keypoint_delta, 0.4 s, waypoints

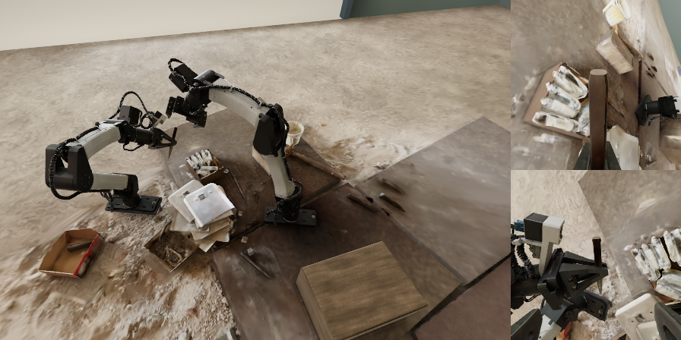R -272 594 767, -52 80 29, 85 52 10, 93. L -335 711 770, 86 47 22, 51 -74 -44, 9. Camera 887, 0 75 66, 100 0 0

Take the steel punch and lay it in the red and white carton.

R500500502496498501503502503 L497499503493509507502495499
